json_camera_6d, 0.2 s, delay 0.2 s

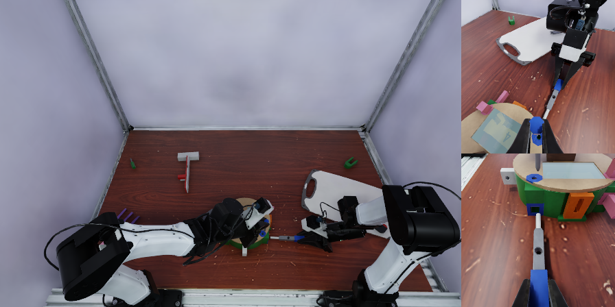R 236 286 864, -85 31 42, 5 -75 66, 16. L 103 213 785, 80 4 59, 41 69 -60, 13. Camera 862, -2 -66 -75
{"right": {"position": [0.236, 0.286, 0.864], "rotation": [-0.517, -0.588, -0.623, 0.055, -0.749, 0.661], "gripper": 0.016}, "left": {"position": [0.103, 0.213, 0.785], "rotation": [0.432, -0.724, -0.538, 0.408, 0.689, -0.599], "gripper": 0.013}}

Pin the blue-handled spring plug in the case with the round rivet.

{"right": {"position": [0.236, 0.286, 0.864], "rotation": [-0.516, -0.588, -0.622, 0.055, -0.748, 0.661], "gripper": 0.000}, "left": {"position": [0.097, 0.223, 0.791], "rotation": [0.450, -0.718, -0.531, 0.395, 0.693, -0.603], "gripper": 0.000}}
